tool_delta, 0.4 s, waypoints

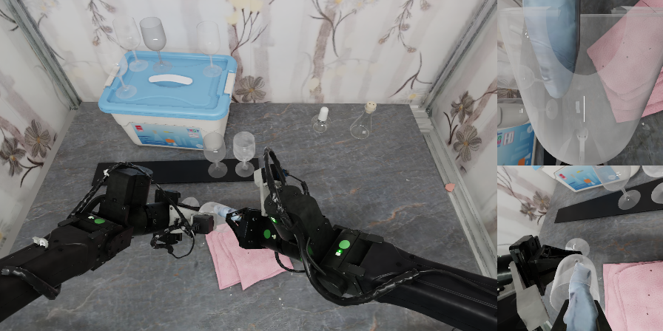R -29 547 262, -68 53 51, 71 66 26, 21. L -118 607 309, 61 65 45, -7 61 -79, 6. Camera 712, -1 81 58, 100 1 0

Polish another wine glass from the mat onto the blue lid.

R487494498499500519479 L501497500502500500494
